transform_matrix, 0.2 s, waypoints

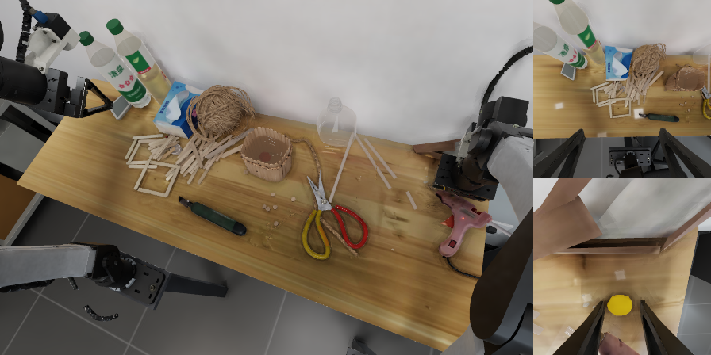R 418 -329 14, 17 -1 -98, -6 -100 0, 47. L 276 352 292, 44 -2 -90, 0 -100 1, 93. Camera 91 -140 651, 33 29 -90, 35 -92 -17
right matrix: 0.983 -0.058 0.173 0.418 -0.058 -0.998 -0.009 -0.329 0.173 -0.001 -0.985 0.014; gripper: 0.047
left matrix: 0.896 -0.005 0.443 0.276 0.002 -1.000 -0.015 0.352 0.443 0.015 -0.896 0.292; gripper: 0.093

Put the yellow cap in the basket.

right matrix: 0.985 -0.058 0.164 0.416 -0.057 -0.998 -0.011 -0.328 0.164 0.002 -0.986 0.006; gripper: 0.041
